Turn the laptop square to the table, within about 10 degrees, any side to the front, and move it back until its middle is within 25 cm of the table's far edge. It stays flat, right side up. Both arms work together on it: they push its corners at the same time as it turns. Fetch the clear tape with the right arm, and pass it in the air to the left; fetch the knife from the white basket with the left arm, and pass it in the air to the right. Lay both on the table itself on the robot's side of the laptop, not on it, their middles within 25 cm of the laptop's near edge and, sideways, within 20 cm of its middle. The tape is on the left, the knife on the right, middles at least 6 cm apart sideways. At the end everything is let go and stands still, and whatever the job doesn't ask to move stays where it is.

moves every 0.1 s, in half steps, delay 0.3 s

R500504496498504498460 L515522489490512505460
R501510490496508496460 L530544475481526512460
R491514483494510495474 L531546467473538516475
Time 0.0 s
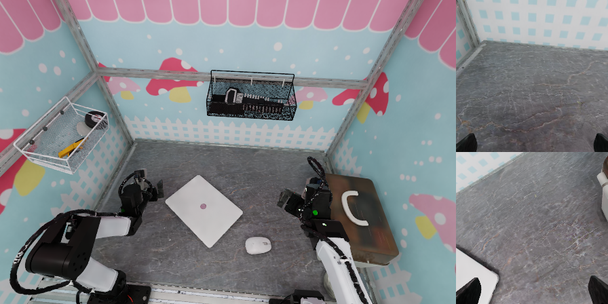C548 R563673346497568573588536470100 L415693379497536593600497505100

R480518476493510493494 L529536463470544521494
R463518471493508491500 L523516466472548522500
R455518466495506490500 L519502468476550522500
R447518464495504490500 L522496474480550522500
R445520464495504490500 L522498474480548520500
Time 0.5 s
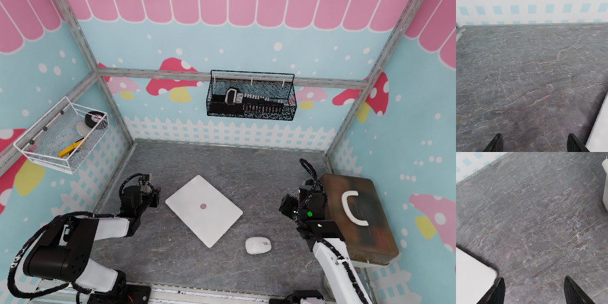C548 R559676344499571570589532468055 L418700374508548587599503490055

R443518467495502490500 L522500472480548520500
R443518467495502490500 L520498472482546520500
R470514478497506492500 L514494479487536515500
R470520478495506492500 L514494479489536513500
R462522477493504491500 L512492479487536515500
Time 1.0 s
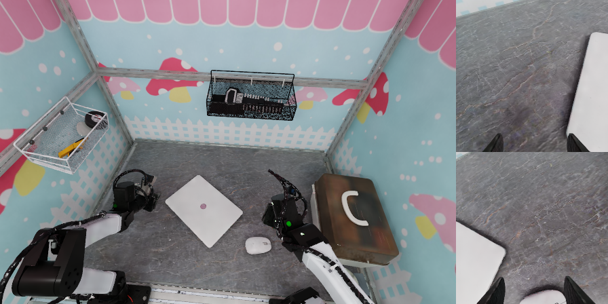C548 R543680337497574567593527474055 L420701370523561576593511464055

R468520479495504492500 L509488487493530511500
R460518477495502492500 L511486487491532511500
R456512480497502492500 L509490483489534513500
R465508485497502492500 L509490487491530511500
R458506483497500492500 L509496485489532511500
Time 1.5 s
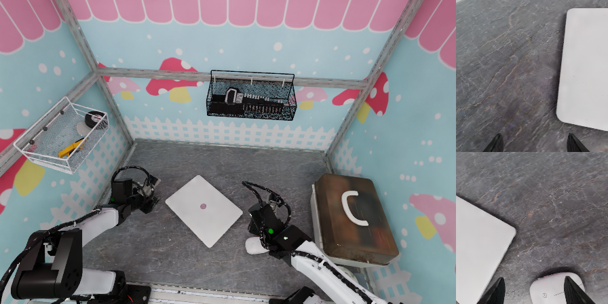C548 R532684332496577564595522478055 L422701366530570565583514446055

R450500484499500494500 L508504479485534511500
R459494489 L507504483487528509500
R453500486499500494500 L507502483485532511500
R450502484499500492500 L508504481483534511500
R459500489501500492500 L507502485487528509500
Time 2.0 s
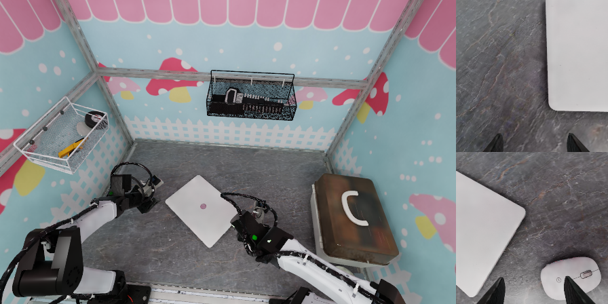C548 R521689326496581559597517483055 L422701364534576555572517433055

R455502486499498492500 L507504483485530509500
R450504484499498492500 L506506479483534511500
R457498490501498494500 L507504485485528507500
R451506486499496492500 L507504483485532509500
R449510486499496492500 L508508477481534512500
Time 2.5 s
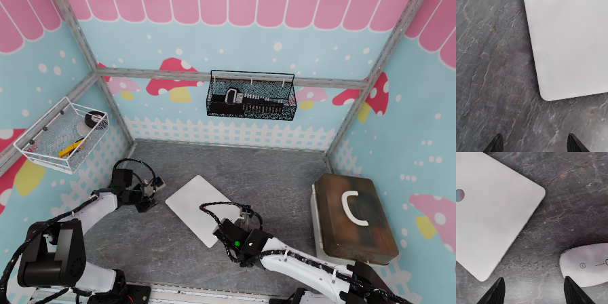C548 R511693322496583555598513488055 L423702363535583543559516421055

R457506490501496492500 L507504483485528509500
R457510488501496492500 L504508482483530511500
R457510490501496494500 L504510478481534514500
R449514488499494492500 L504512480477540518500
R449520486499494492500 L504514478475542518500
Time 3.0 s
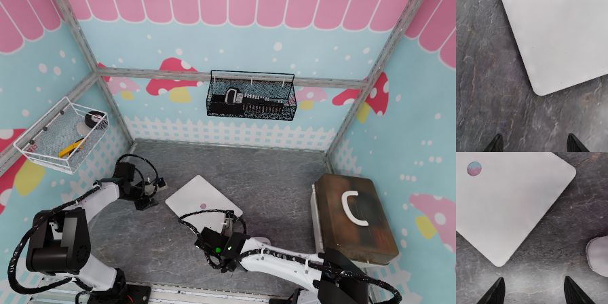C548 R499697317496586552600508495055 L423702362536588531545513412055

R455520488499496492500 L504516476475542518500
R461518487499496494500 L502516474475538518500
R469514493 L500514474479532516500
R473510494500498496500 L500510480483526511500
R476508496 L503508484485522509500
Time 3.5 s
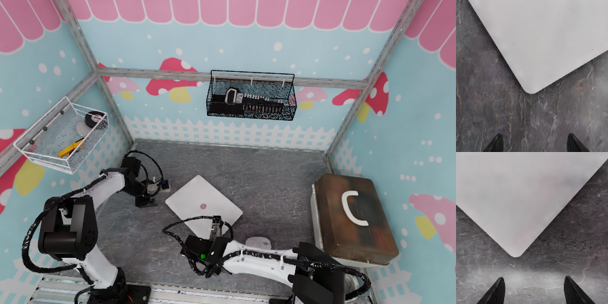C548 R490702314497587549600504500055 L423705362532594516524508403055

R476508496500498496500 L505506490487518507500
R479508494 L505506492486516505500
R484508495 L505504490488514505500
R484506495502500496500 L505504494488512503500
R484506497502498496500 L510504495490510503500
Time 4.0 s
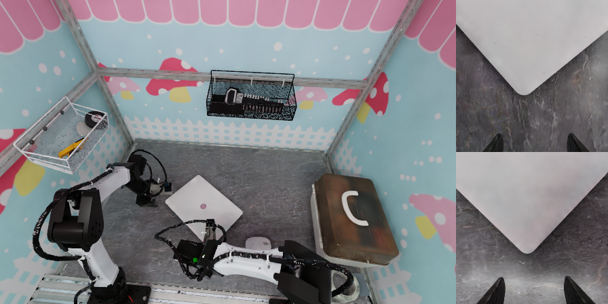C548 R486705312498588548600501503055 L423707362527596507511504401055

R484506497 L510504497490508501500
R490502499 L507502491492506501500
R492498501 L505500490492506501500
R494496502 L503500488492506501500
R494496502 L505500488492506501500
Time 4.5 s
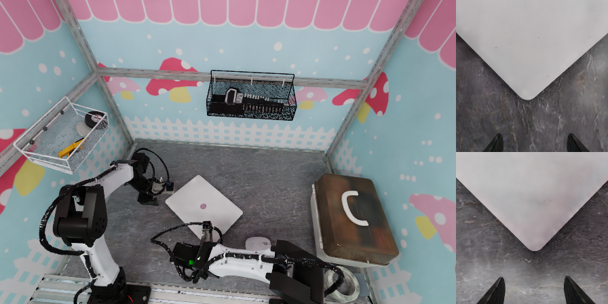C548 R484707311498588547600500504055 L424708363525597504507502400055

R494496502 L505500488492504501500
R496498502 L505500488492504501500
L503500490492504501500
R506500501 L501500490494502501500
R506500501 L499500494
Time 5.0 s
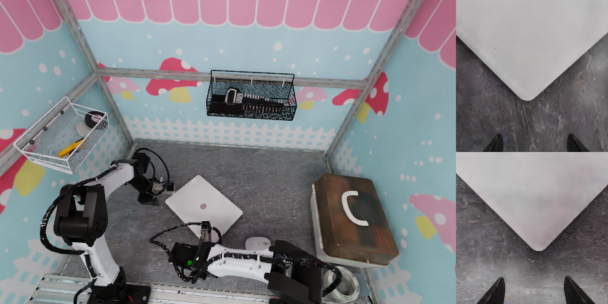C548 R482707311497588547600501504055 L424708363525597503506502400055

R504498502 L500500496
hold
hold
hold
hold
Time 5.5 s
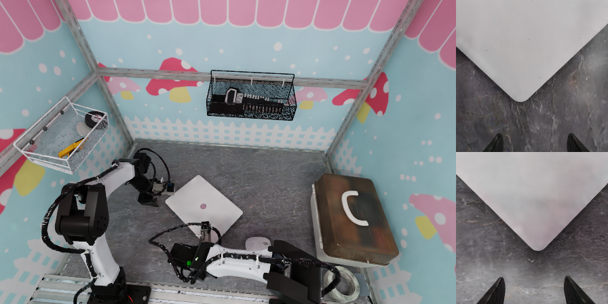C548 R483707311499588548600499504055 L425708362525597500505499400055

hold
R495510508501500506500 L503512516504502500500
R488524519503502510500 L507528532508502501500
R496540522503502508500 L509544535508504501500
R512558519500502502500 L511548531508502499500
R519558514 L506544526508502499500
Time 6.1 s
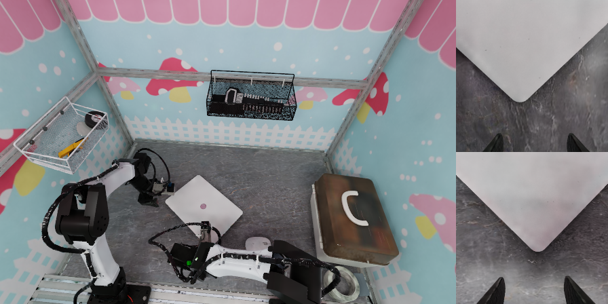C548 R482707312498587548600500504055 L425708362525597499504498400055

R513552513 L503542518506500499500
R511546507498500498500 L502546500500500500500
R514548505498498496500 L503548486496500500500
R517540509498498494500 L507540485
R515532513 L511528493
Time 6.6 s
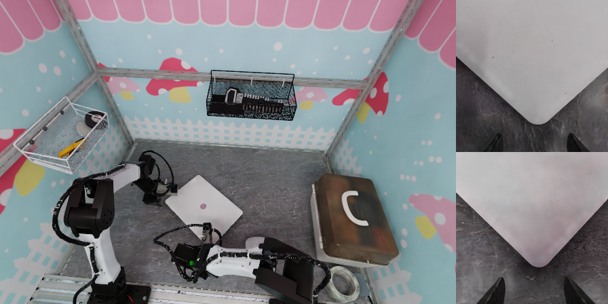C548 R483715314498587549600501502055 L426716366525597501503501400055

R518524523 L517526491
R514524527 L525524490
R516522527494500497500 L531522489
R514526527494498497500 L537520491
R516522525494498495500 L535516489496498496500
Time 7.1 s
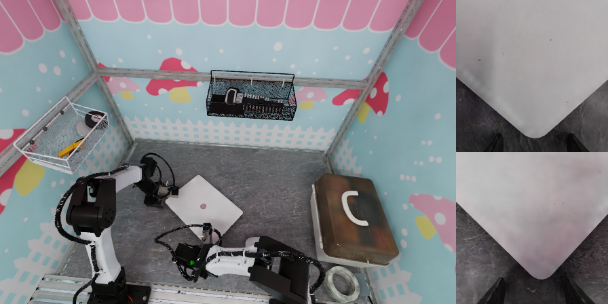C548 R482718316498587550600501502055 L426719366524597501502500400055

R518524525496500494500 L538516493496496494500
R522520518497500492500 L531516491495496492500
R528518522499500492500 L521518492495494492500
R535516529501500490500 L520522494495492490500
R543514537503500490500 L524520494495492488500
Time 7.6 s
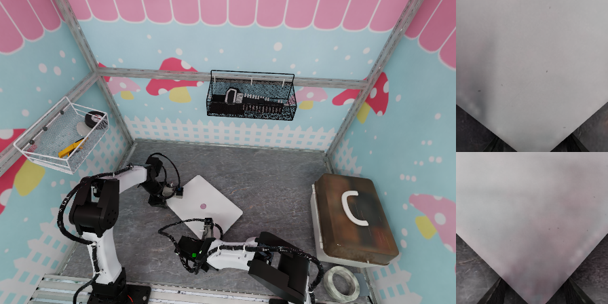C548 R483718320499586551600501501055 L431719366523597501500501400055

R552508544507498489500 L528518494495490486500
R558504551509498489500 L530516496495490486500
R567498561513500489500 L534516497497488484500
R574494570515502489500 L536514501497488482500
R579486576515502489500 L540512503497488482500
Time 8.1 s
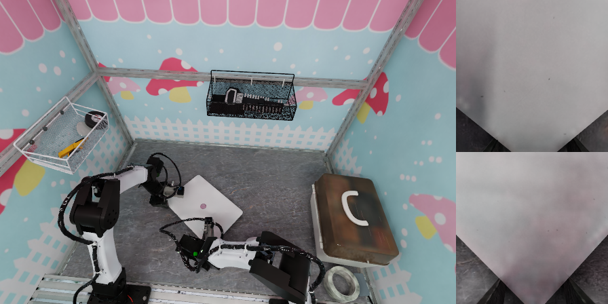C548 R484718321497586550600501504055 L432719366524597501503500400055

R590478589517502491500 L543506504498486480500
R592480593517498493500 L547504508498482478500
R581474586519498492500 L545504510500482480500
R563472577520496494500 L539504511500482480500
R556468574520496496500 L539506513500482482500
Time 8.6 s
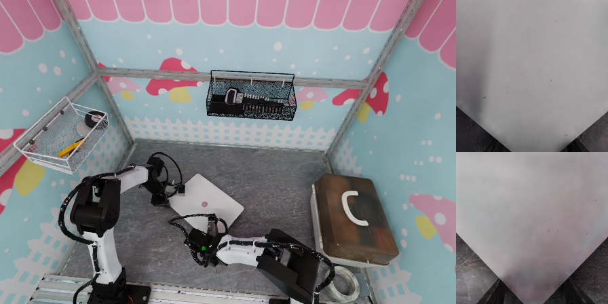C548 R489718325494587549599501511056 L434719367526597502509500400055

R555468578520496500500 L541508515502482482500
R555468580520496500500 L542508519504482482500
R553466582522496502500 L542506521504482482500
R551464582522496502500 L540504523506482481500
R547466584522494502500 L540506525506482481500
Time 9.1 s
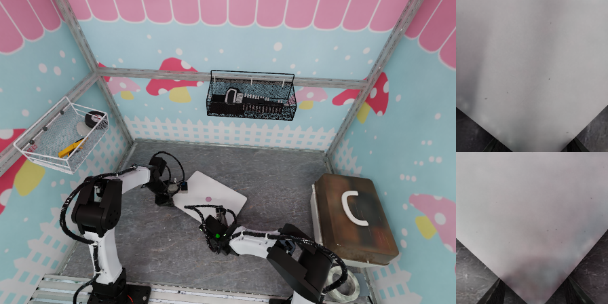C548 R497718333492587549598498519056 L438718368530595504518499402055

R543462587522494504500 L542508527508484481500
R542460589524494504500 L541506529508484481500
R537460585525492506500 L545504532510482479500
R538458591527492506500 L545504534510478479500
R534458592527492506500 L541500533510480479500
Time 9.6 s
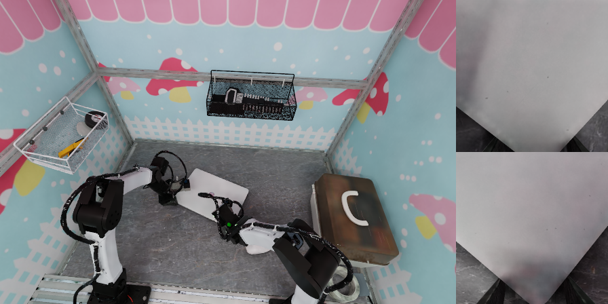C548 R504718341489588547596498527056 L441718370532594507526498403055

R526460592527490508500 L549496536512478477500
R522460594527488508500 L549498536512476477500
R524458600529490508500 L549496538514480479500
R525456604529490506500 L549494538514482479500
R521456605529488506500 L554486542516480477500
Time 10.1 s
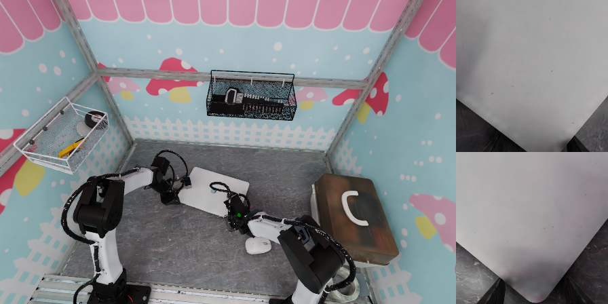C548 R510717348485587546593498536056 L443718371535593510534498406055

R525454612531490505500 L552488542516476477500
R527450610531492505500 L552488542516480477500
R525450608533490505500 L548488542516482479500
R521450607531488505500 L546490544516482479500
R517452609531486507500 L544492544518482480500
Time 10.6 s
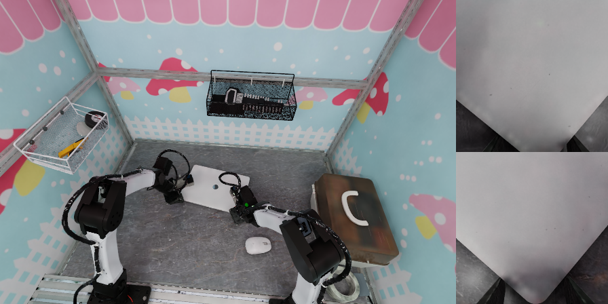C548 R514717356479588544589499545056 L447718373537592515543498410055

R515454611531486507500 L546490546518482480500
R515456611531486507500 L546490546517484483500
R515452607531486507500 L544486544517484485500
R515452609533486507500 L546486544517486485500
R515452609533486507500 L549482552519486484500
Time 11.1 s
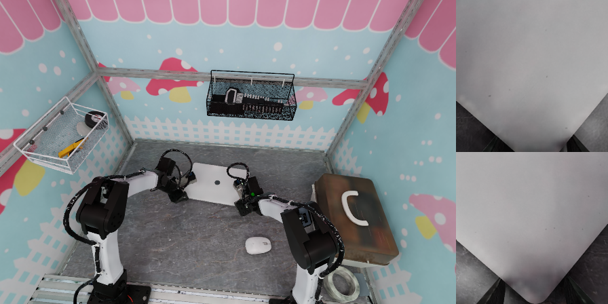C548 R519717365476588542585498553055 L451718376539590521552498415055

R515452607531484507500 L549480560521486484500
R515448603531486507500 L552470568523486484500
R513452607531486507500 L553468580525482484500
R509454602529488510500 L552466588527486484500
R504462596525488510500 L546458594531488483500
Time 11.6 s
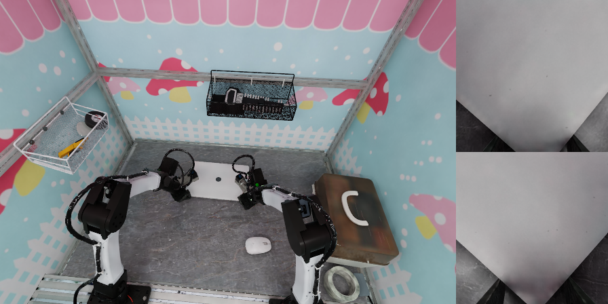C548 R522718373472589537579499561056 L453718379538589525558498419055

R499466588523490510500 L542458599531490483500
R497472581521490510500 L538458597531492485500
R492476573521492510500 L536456595533494485500
R489480563521494510500 L533452588533494485500
R487482563521494510500 L531450582531496485500
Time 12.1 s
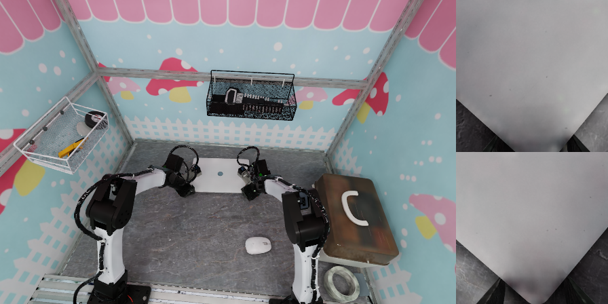C548 R525717383471588537577498564056 L457718385536589528563499423055

R489478563523494510500 L529450582531496485500
R490476567523494510500 L529448584533496485500
R489472565525496510500 L529448582533498485500
R489472563525496510500 L531452584533498485500
R489472565525496510500 L531452584531498485500
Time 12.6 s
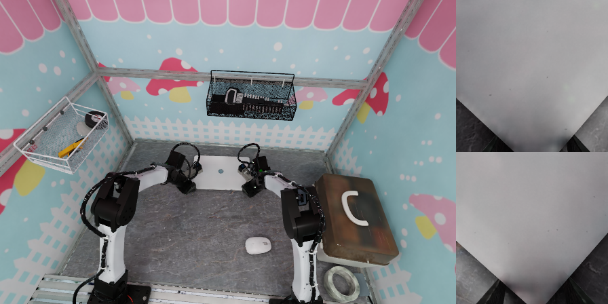C548 R526718387471589536576499565056 L457718389535589528565499424055

R489472561525496510500 L531452582533498483500
R489474557523496512500 L531452578533498483500
R488474551523496512500 L528452570533498483500
R488472549523496512500 L528450570533498483500
R500500500500500500500 L500500500500500500500
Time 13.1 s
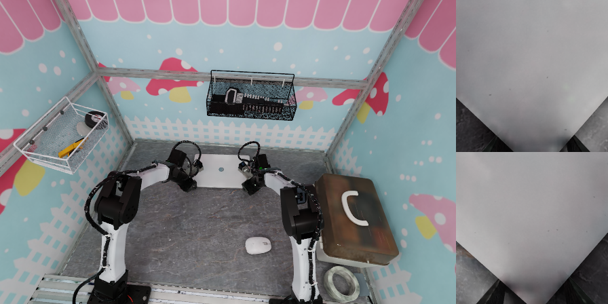C548 R526718389471589536576498565056 L458718391534590528565499424055

hold
hold
hold
hold
hold
hold
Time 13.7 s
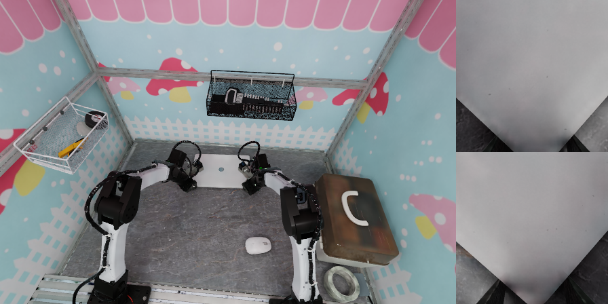C548 R527718389472589536576498565056 L458718391534590528565499424055

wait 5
R509490485494506502500 L509480489503512488500
R519480468488512501500 L518460478504524476500
R536458451484526503500 L511434461505534463510
R551434434480538504500 L505406445506540451510
R562402423482548505500 L498374454515538445505
R564380424489554507500 L491354469523534442500
R563378418491556507500 L495358468525532444500
R563390410489558507500 L504370457526532448500
R559412411488552505500 L517398440522530452500
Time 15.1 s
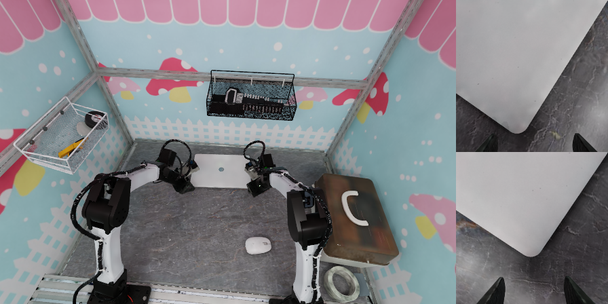C548 R534711382477592532586504551055 L457708386555580523552489415064

R553428411486548505500 L523414434518528456500
R547436418488544503500 L523422436519526460500
R545438418490542503500 L521424440519524462500
R545436416492540503500 L519424440521522464500
R545434414492538505500 L517424440521520464500
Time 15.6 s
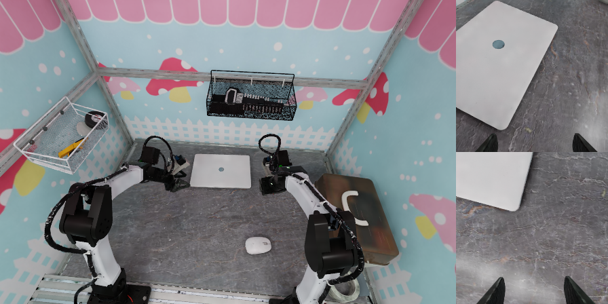C548 R544691370484592537597508522055 L457691378577560521536486408064

R535452433494530502500 L512436457518516470500
R534456431494528502500 L512438457518516470500
R536458427494530502500 L512438453517516468500
R541448416494534504500 L513434443515518467500
R534454429498528502500 L510438455514516473500
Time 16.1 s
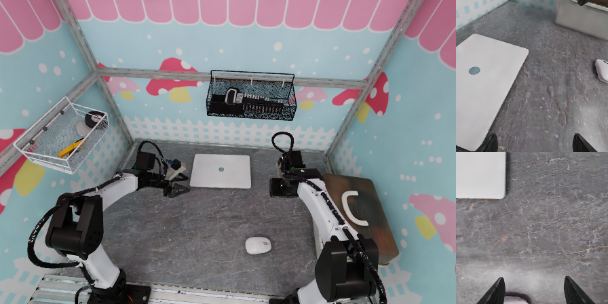C548 R551680359490592538599511501055 L461682368588544516524487404064

R539446416498534504500 L516424449519518466500
R546440400498540504500 L520416432521522460500
R551440391498544504500 L524404424523524458500
R547442394500542504500 L524388430529526459500
R540454402498538504500 L523386438531524463500
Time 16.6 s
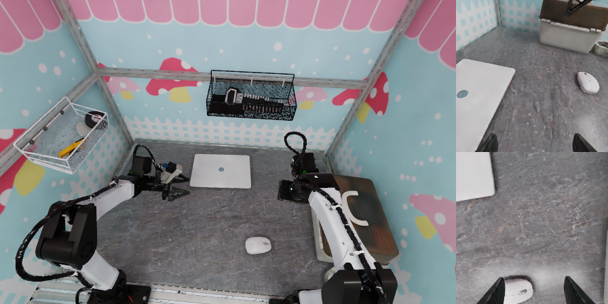C548 R558670349495592540598513483055 L463675360595530512516490402064

R540464406496538504500 L518410426525524468500
R542464406498538504500 L515432414522524470500
R539462414502534502500 L511448415518522474500
R539460412504534502500 L508476429509518483500
R539460412506534499500 L505496441501514492500
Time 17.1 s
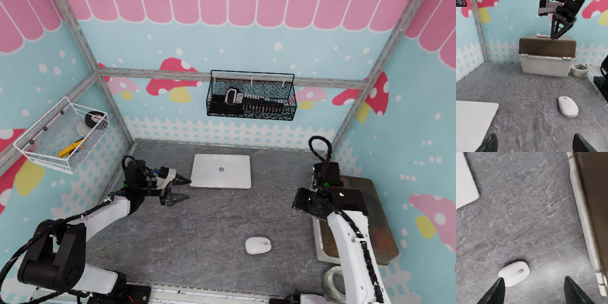C548 R567660333502591542590516460055 L468661348600509503503499400064

R534466421506532499500 L504510453498510496500
R533472417506534499500 L501508468500506498500
R535476415506536498500 L498500480
R530482425504532498500 L497494488
R528488421504532498500 L497496488
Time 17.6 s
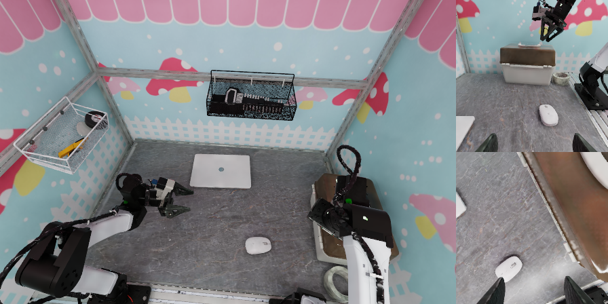C548 R575654319511589544579519442055 L470661337600501494494497400064

R529494415502536498500 L497496488
R522498430500530498500 L497498488
R514508425498530498500 L497496490
R513518421496534498500 L498494494
R511520435496528500500 L498494496
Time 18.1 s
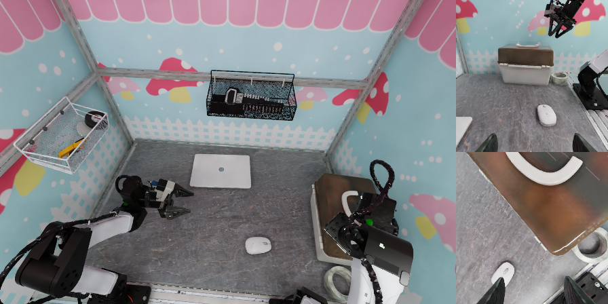C548 R584650305524587543562520424055 L470662336600501493493497400064

R506526431496530500500
R506534429494534501500
R508552423490544505500
R504560425491544509500
R505566435491544513500
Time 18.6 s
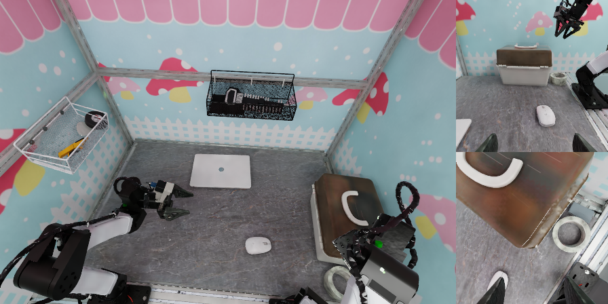C548 R588652293535586537543520412055 L470661335600500492492499400064

R505570443491546517500
R507570459492540521500
R513566469494540523500
R522564474494542525500
R528564480494540527500
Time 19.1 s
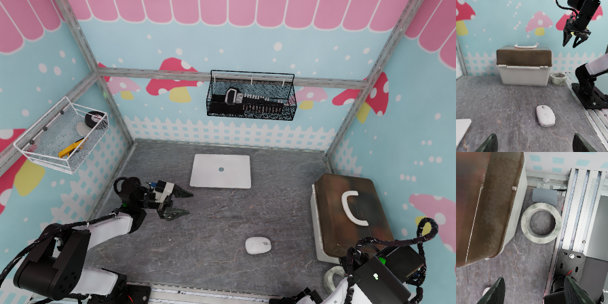C548 R591664280536592519510516402055 L470661335600500492492499400064

R529568484494538529500
R527568484494536529500
R515548489498526520500
R507542489497520514500
R501538492499516512500
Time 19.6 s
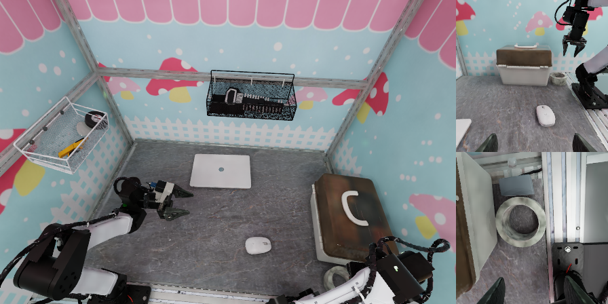C548 R596678275519598506482509402055 L470661335600500492492499400064

R495542490497514514500
R493542491497512516500
R491530493499510510500
R490524495499508508500
R488522495501506506500
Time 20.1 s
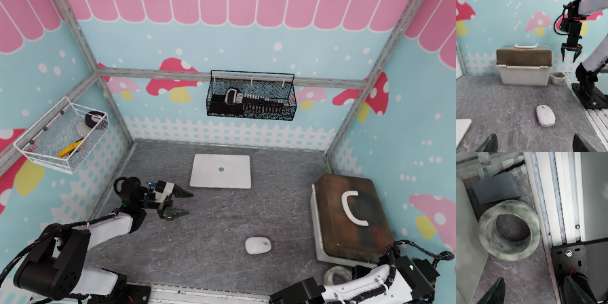C548 R599687274506600501470503405055 L470661335600500492492499400064

R484524495499506508500
R482524496499504508500
R482522496499504508500
R484520495499504506500
R484514495501504506500
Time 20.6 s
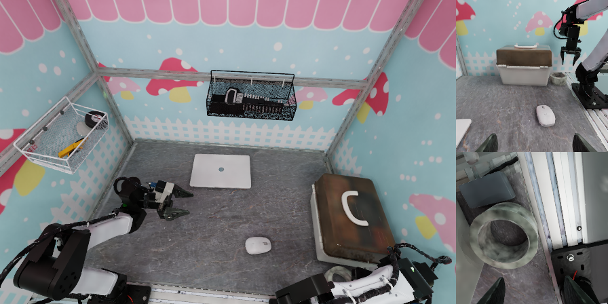C548 R599691273503600501467502406055 L470661335600500492492499400064

R484510495501504506500
R484508495
R482506496
R482506496
R480506496
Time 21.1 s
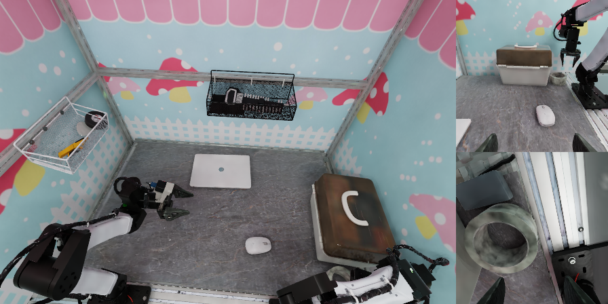C548 R599693273502600501466501406055 L470661335600500492492499400064

R484504497
R488502499
R492498499
R494498499
R496498498
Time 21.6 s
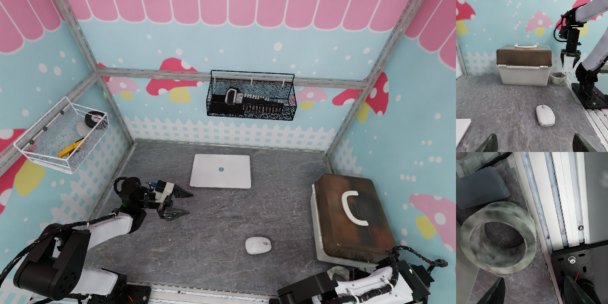C548 R598694273500600501465501406055 L470661335600500492492499400064

hold
hold
hold
hold
R523512508501502490500
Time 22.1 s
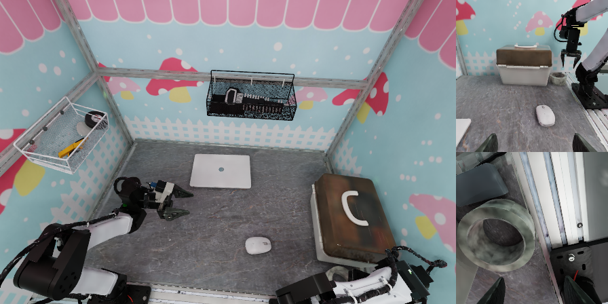C548 R597694273500600501465501406055 L470661335600500492492499400064

R543524514504504480500
R533548515503502484500
R521560514501498490500
R515560513501496494500
R519552512501496494500
R523548510501498492500
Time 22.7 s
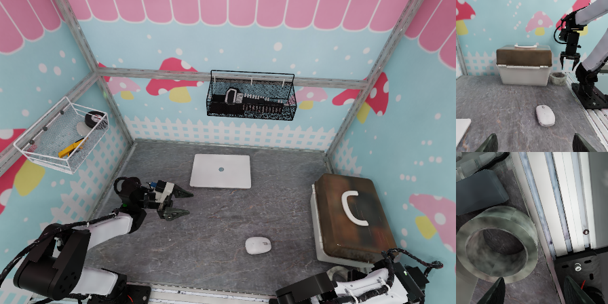C548 R598699273502600501463502407055 L470661335600500492492499400064

R521546510501496492500
R504544506500498500500
R492540501497498506500
R494526501498498504500
R500514502
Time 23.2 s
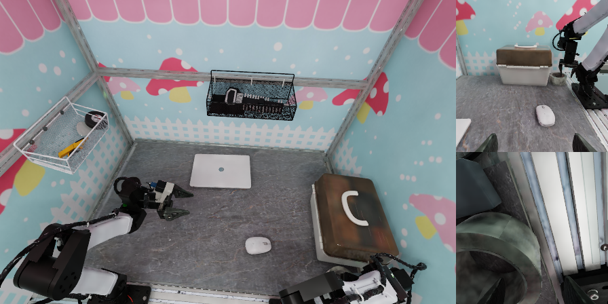C548 R598710274502600501464502407055 L470661335600500492492499400064

R506506503500496498460
R508504503500498498460
R506504503498498498464
R502504502498496500481
R500504502498498502482
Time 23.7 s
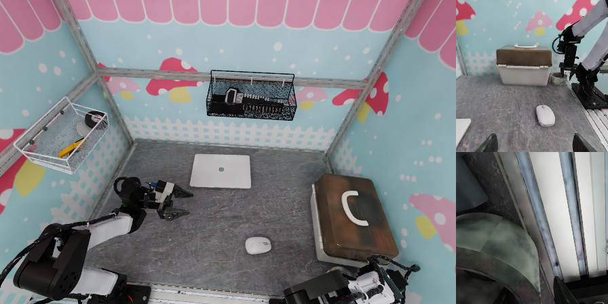C548 R597714273500600501463501407028 L470661335600500492492499400064

R500504502500498502482
R475488494497494512490
R453470486496490522490
R454446482498482520490
R462426479499476514490
R482408479506466499490
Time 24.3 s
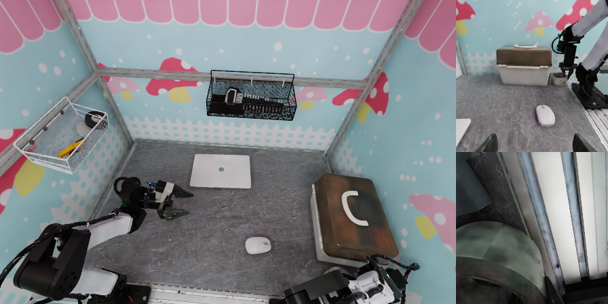C548 R596713273499600500465499406019 L470661335600500492492499400064

R486402475507458493490
R488400473509454485490
R486400473508452479490
R488402479506450473490
R491404487503450470490
